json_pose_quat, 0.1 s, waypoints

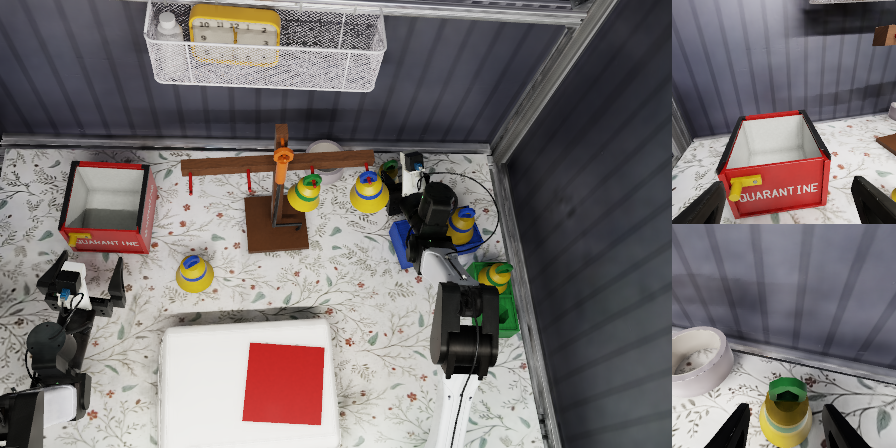R 644 -305 85, 92 22 -32, 24 -97 1, 54. L 415 289 159, 99 -13 0, -13 -99 -7, 92. Camera 2 -2 1205, 42 -13 -90, -6 -99 12
{"right": {"position": [0.644, -0.305, 0.085], "rotation": [0.064, -0.805, -0.100, -0.581], "gripper": 0.054}, "left": {"position": [0.415, 0.289, 0.159], "rotation": [0.022, 0.705, -0.072, 0.705], "gripper": 0.092}}

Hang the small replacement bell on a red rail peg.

{"right": {"position": [0.657, -0.304, 0.075], "rotation": [0.057, -0.813, -0.087, -0.573], "gripper": 0.053}, "left": {"rotation": [0.022, 0.704, -0.074, 0.706]}}
